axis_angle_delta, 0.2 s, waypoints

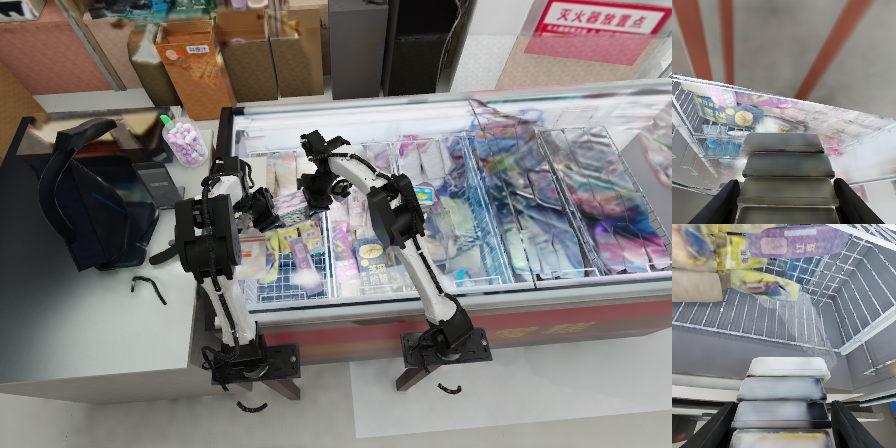R 418 93 30, -12 48 -87, -96 -28 -2, 65. L 395 171 30, 16 -49 -86, 96 29 2, 65. Camera -165 35 956, 49 -3 -87, -8 -100 -2

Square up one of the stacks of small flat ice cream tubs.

right position: 0.0 0.0 0.0; rotation: 0.26 0.86 0.44 0.2; gripper: 8.0
left position: -0.2 0.1 -0.1; rotation: 0.61 0.36 -0.71 0.5; gripper: 8.1
